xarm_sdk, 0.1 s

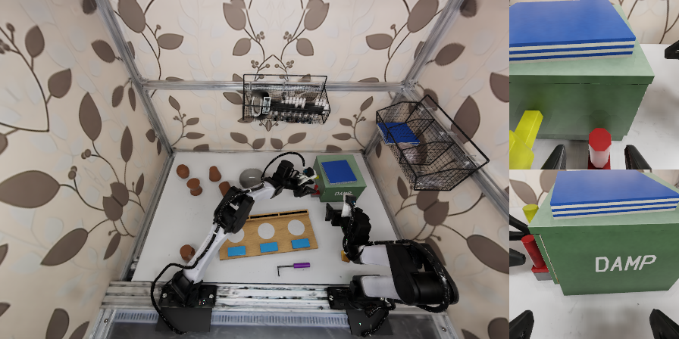R 333 -299 91, 94 -2 -33, -2 -100 -1, 93. L 438 -202 84, 6 -94 -33, -100 -6 -1, 46. Camera -124 55 898, 63 1 -77, 1 -100 -1
right.set_servo_cartesian([333.2, -299.3, 90.8, -179.0, -70.5, -2.1])
right.set_gripper_position(850)
left.set_servo_cartesian([437.6, -202.1, 83.7, -178.1, -70.8, -88.2])
left.set_gripper_position(419)

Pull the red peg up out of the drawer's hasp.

right.set_servo_cartesian([333.2, -299.3, 90.9, -179.0, -70.5, -2.1])
left.set_servo_cartesian([435.6, -209.5, 78.3, -180.7, -70.3, -86.1])
left.set_gripper_position(421)
